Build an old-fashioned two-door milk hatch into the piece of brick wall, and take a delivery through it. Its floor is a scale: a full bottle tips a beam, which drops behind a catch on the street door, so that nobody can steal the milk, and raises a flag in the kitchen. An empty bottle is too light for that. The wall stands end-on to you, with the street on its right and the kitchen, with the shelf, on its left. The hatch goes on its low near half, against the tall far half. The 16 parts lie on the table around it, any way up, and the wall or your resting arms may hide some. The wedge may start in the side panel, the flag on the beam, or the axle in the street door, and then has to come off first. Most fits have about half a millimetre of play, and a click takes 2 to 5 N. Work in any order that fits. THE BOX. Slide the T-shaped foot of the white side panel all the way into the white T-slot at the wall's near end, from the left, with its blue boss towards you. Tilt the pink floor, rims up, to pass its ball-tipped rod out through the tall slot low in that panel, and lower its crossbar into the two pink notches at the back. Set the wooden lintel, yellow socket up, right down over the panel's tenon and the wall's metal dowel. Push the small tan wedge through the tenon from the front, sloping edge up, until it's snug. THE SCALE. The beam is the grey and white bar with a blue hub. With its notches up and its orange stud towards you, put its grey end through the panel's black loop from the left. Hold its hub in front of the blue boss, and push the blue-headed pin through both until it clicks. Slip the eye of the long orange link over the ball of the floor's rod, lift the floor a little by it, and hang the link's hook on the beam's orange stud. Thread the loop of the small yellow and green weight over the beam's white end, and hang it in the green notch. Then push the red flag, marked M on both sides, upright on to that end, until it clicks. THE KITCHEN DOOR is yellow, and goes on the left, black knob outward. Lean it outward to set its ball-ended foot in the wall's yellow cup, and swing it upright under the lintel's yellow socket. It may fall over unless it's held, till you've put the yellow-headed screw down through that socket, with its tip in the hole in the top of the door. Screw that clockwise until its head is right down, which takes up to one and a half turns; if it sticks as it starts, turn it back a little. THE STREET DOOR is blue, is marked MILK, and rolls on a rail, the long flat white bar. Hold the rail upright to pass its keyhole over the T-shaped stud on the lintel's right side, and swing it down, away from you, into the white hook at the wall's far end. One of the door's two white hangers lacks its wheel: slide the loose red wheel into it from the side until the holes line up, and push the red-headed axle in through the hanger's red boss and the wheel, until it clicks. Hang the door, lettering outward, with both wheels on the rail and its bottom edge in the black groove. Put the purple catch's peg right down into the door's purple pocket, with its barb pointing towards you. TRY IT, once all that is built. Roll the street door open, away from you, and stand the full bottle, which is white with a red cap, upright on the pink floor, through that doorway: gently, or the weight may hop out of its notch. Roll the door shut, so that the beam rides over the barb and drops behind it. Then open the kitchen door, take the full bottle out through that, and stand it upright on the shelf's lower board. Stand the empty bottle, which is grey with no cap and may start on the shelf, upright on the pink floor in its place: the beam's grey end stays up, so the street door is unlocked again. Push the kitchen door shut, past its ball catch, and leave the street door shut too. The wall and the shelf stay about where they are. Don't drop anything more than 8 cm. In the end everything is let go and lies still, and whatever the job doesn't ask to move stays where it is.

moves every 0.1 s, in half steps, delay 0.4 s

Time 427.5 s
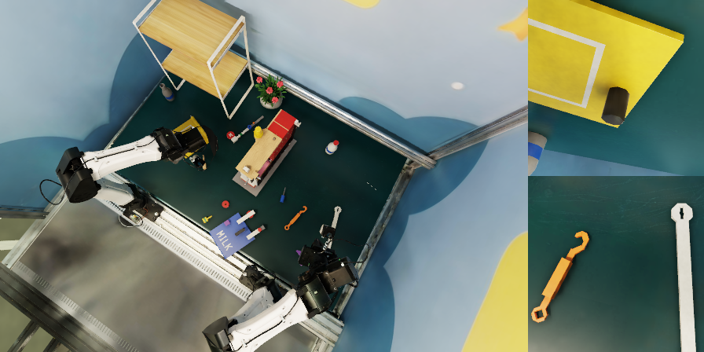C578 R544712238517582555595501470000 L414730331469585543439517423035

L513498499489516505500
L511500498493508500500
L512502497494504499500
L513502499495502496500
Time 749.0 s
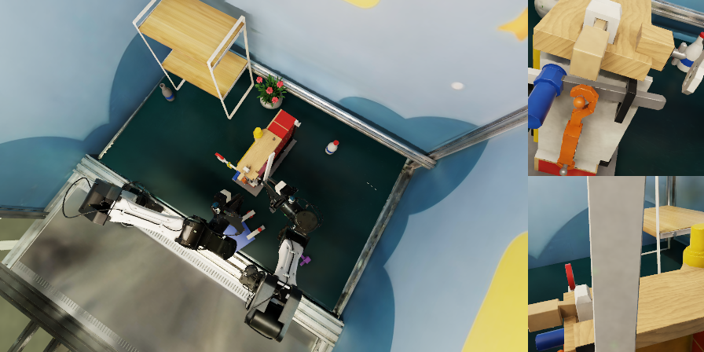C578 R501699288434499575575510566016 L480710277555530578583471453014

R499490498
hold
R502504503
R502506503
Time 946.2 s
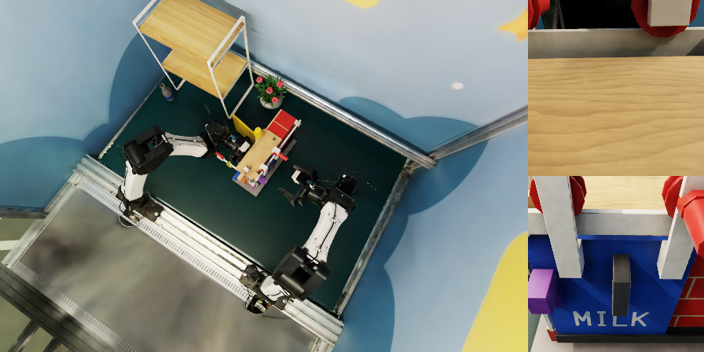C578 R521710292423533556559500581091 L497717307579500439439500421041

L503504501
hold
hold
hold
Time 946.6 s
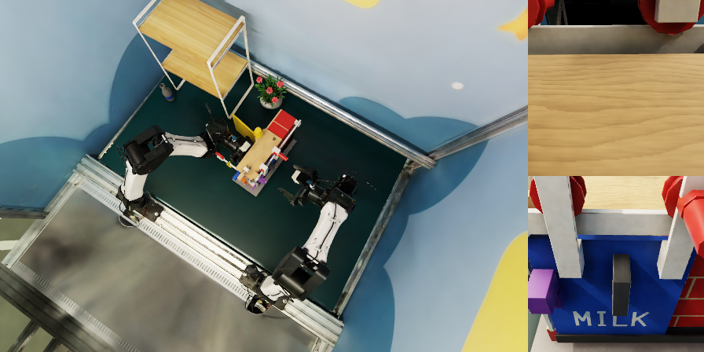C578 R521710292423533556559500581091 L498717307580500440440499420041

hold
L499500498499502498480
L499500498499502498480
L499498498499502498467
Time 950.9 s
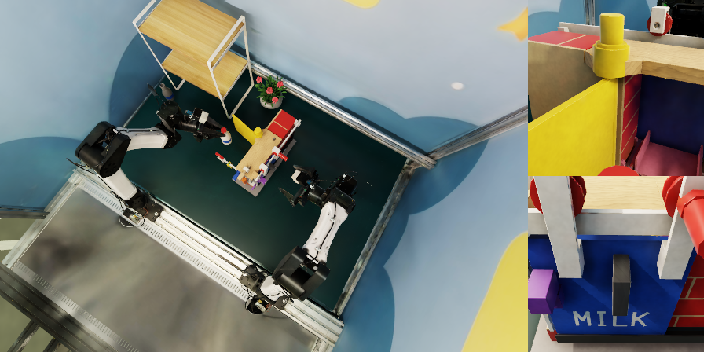C578 R521710292423533556559500581091 L465708336598501480480496402020

L436452578504434500490
L432452579506434498490
L430454580506432498490
L428456577506434498490
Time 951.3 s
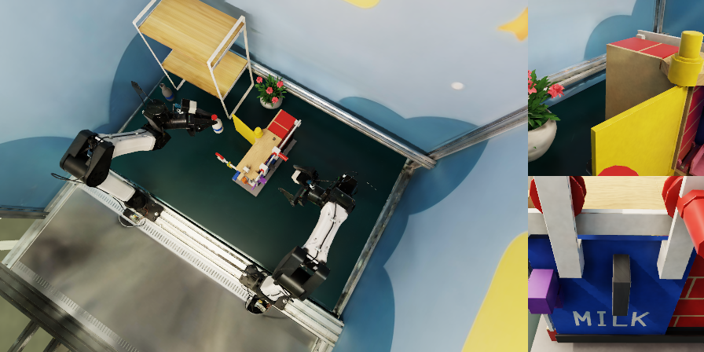C578 R521710292423533556559500581091 L456703347600503510510495401020

L431456570506438498490
L441460556508450497490
L443450553510452496490
L442438554513452494490
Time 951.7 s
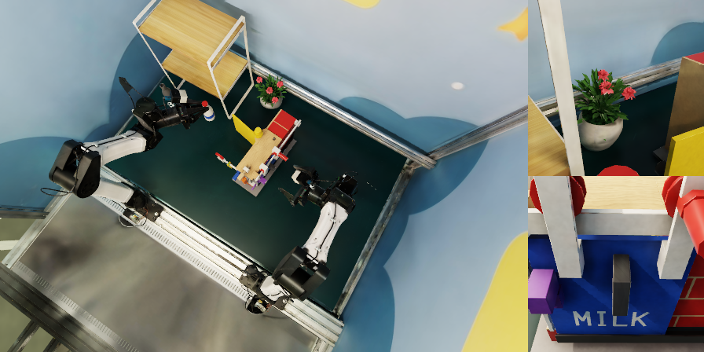C578 R521710292423533556559500581091 L449698357594504534534495406020

L446426549517456494490
L451412545521462492490
L462416534522472491490
L471424521521480492490
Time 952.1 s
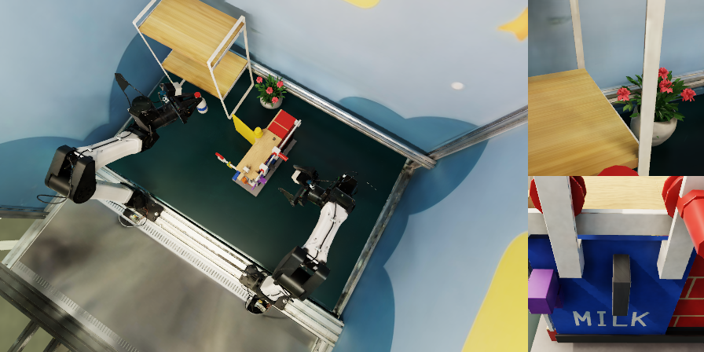C578 R521710292423533556559500581091 L442697366582508557558495418020

L479434511519488493490
L481438507518490491490
L483434506521492492490
L484432505521492492490
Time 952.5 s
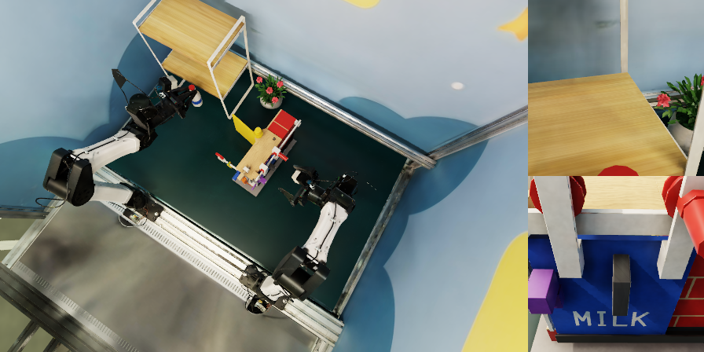C578 R521710292423533556559500581091 L437695371573509568568496427020

L487436506521494492490
L490450504516496492490
L495470503511498495490
L498492501
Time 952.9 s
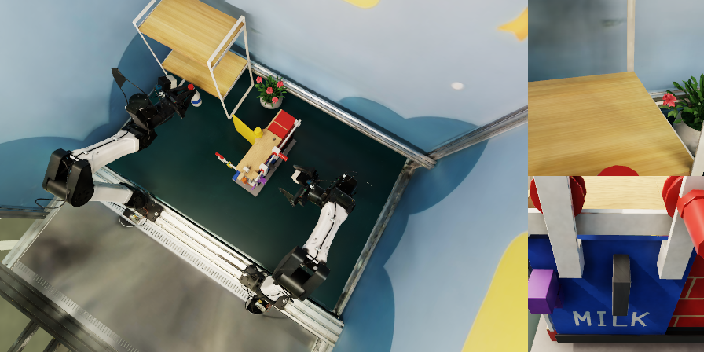C578 R521710292423533556559500581091 L436694371571509570570496429020

hold
L502504499
L502506499
L502506499
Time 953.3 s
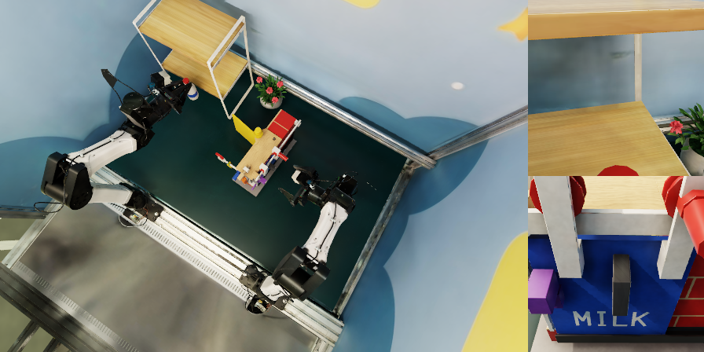C578 R521710292423533556559500581091 L435687372570501572572499430020

L502506499
L502506499
L502506499
L502506499
L502506499
L500506500
L500506500
L500506500
L502506499
L500506500
L500506500
L515506516
L530508533
L541508550
L546504554
L535496537
L531488530
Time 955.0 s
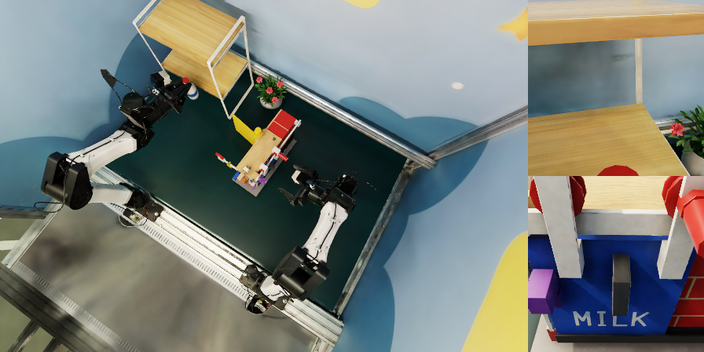C578 R521710292423533556559500581091 L435686373569500572572499431020

L529488527
L531490530
L529496527
L521496518
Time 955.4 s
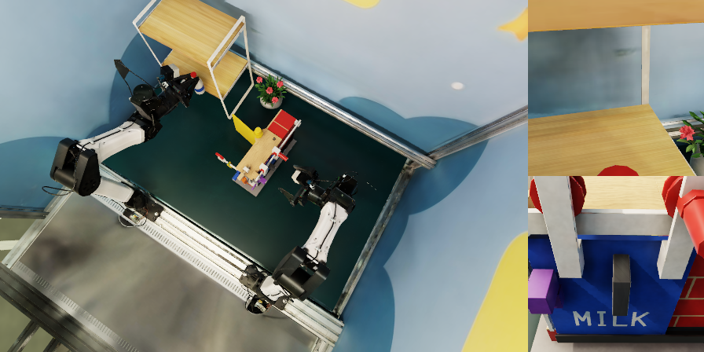C578 R521710292423533556559500581091 L440689380569503572572498431020

L517498515
L519498514
L521500518
L523500518
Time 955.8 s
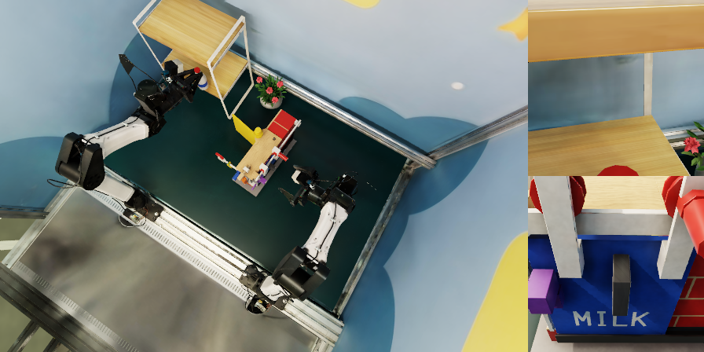C578 R521710292423533556559500581091 L443688384569502572572499431020

L522500517
L517498513
L514496508
L512496504
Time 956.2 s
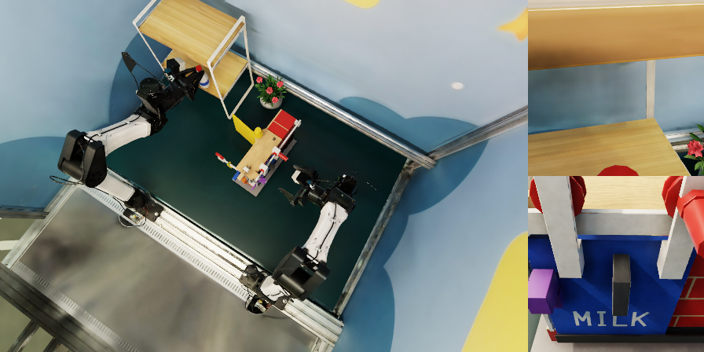C578 R521710292423533556559500581091 L445689386569502572573499431020

L512496504
L512496504
L512496504
L509496504
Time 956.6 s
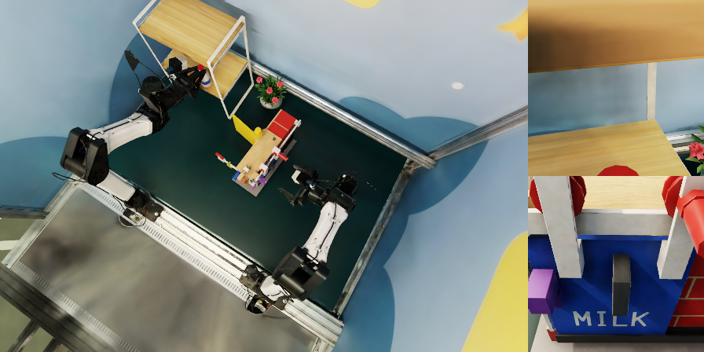C578 R521710292423533556559500581091 L446689387569502573573499431020

L505496504
L501498502
hold
hold
hold
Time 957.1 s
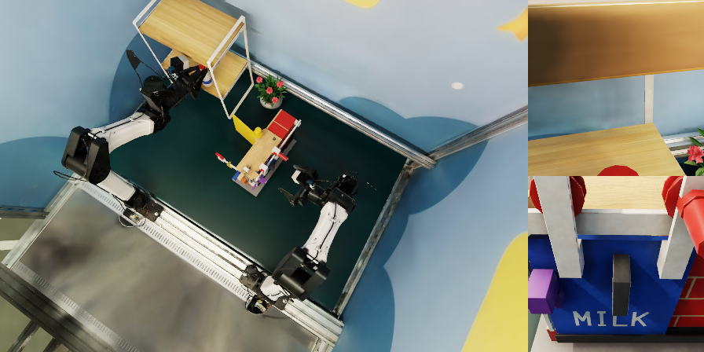C578 R521710292423533556559500581091 L447689387569501572572499431020

hold
L497502502
L495504503
L495506503
L495508503
L495512503
L495514503
L495516503
L494518502
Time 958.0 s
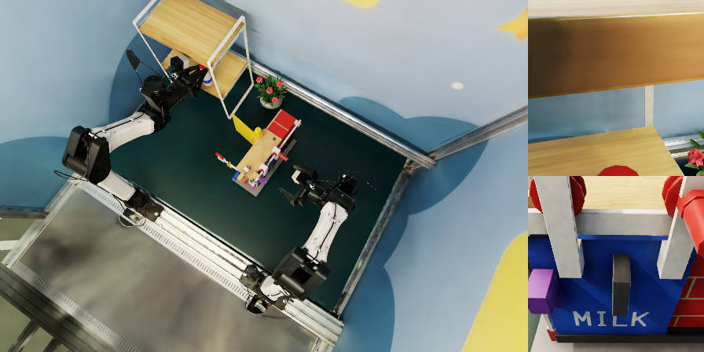C578 R521710292423533556559500581091 L447688388569500572572499431020

L496518500
L494516499
L493518500
L493518500
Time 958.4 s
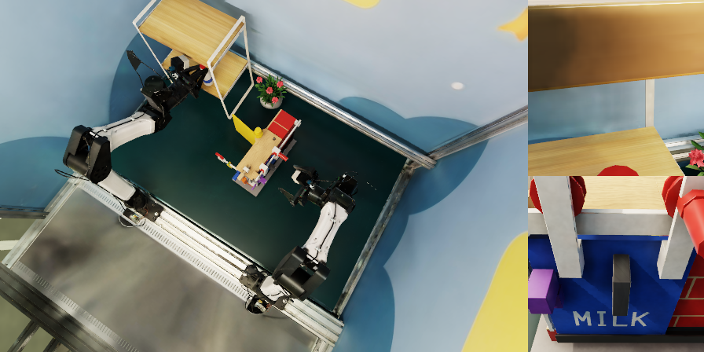C578 R521710292423533556559500581091 L447689388569500572572499431020

L493518500
L494520499
L494520499
L496518498
